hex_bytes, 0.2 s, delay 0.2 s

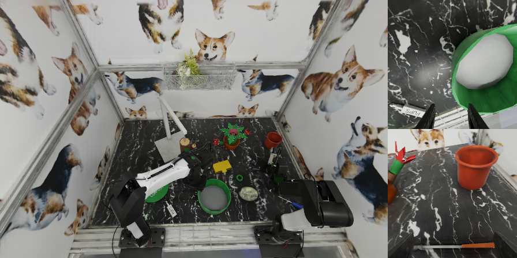R 410 825 491, 17 46 87, 98 3 -21, 95. L 8 787 317, 13 99 -2, 93 -13 -34, 40. Camera 893, -1 75 66, 100 1 0

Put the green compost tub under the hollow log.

800800800800800800000804809802800800800942
